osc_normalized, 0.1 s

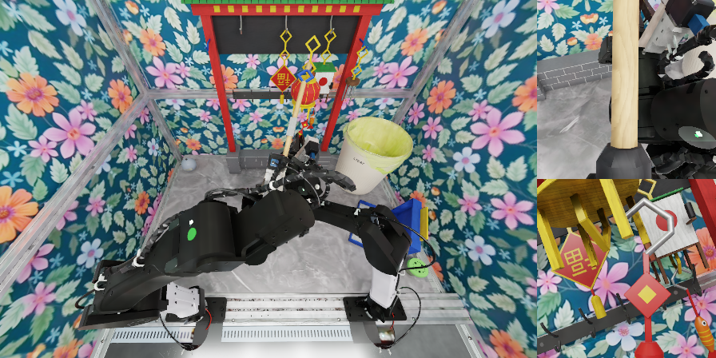R 448 -44 399, 88 -17 44, -1 -94 -35, 14. L 204 41 441, 86 -26 -43, -29 -96 -1, 24. Camera -46 62 799, 62 0 -78, 0 -100 0

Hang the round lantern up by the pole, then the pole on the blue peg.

[0.000, 0.000, 0.000, 0.000, 0.000, 0.000, 1.00, 0.000, 0.000, 0.000, 0.000, 0.000, 0.000, 1.00]
